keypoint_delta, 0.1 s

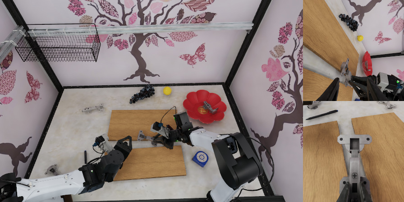R 12 811 415, -80 58 14, 19 2 98, 16. L -120 730 366, 27 33 90, 47 -87 18, 42. Camera 891, -1 77 63, 100 1 0

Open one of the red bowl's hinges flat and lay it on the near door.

R478485499502499511494498480 L467518489481548496473528482
